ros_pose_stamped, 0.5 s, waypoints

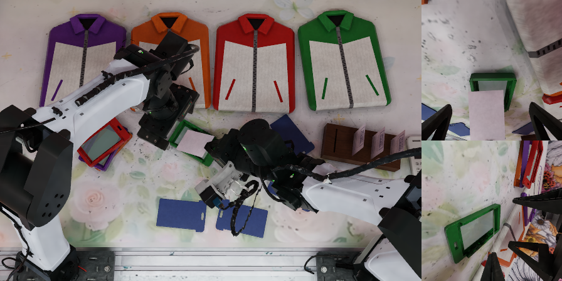R 243 10 66, 39 70 -60, 31 51 80, 0. L 290 82 56, -9 -19 -98, 87 -50 1, 89. Camera 1 -2 872, 30 1 -95, 0 -100 -1
right_pose: {position: {x: 0.2432, y: 0.0104, z: 0.0660}, orientation: {x: 0.234, y: 0.862, z: 0.436, w: 0.110}}
right_gripper: {position: 0.0004}
left_pose: {position: {x: 0.2899, y: 0.0822, z: 0.0561}, orientation: {x: 0.861, y: 0.497, z: -0.087, w: 0.058}}
left_gripper: {position: 0.0893}

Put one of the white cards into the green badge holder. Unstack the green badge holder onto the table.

right_pose: {position: {x: 0.2540, y: 0.0150, z: 0.0676}, orientation: {x: 0.236, y: 0.859, z: 0.439, w: 0.117}}
right_gripper: {position: 0.0000}
left_pose: {position: {x: 0.2952, y: 0.0814, z: 0.0258}, orientation: {x: 0.864, y: 0.493, z: -0.090, w: 0.052}}
left_gripper: {position: 0.0897}
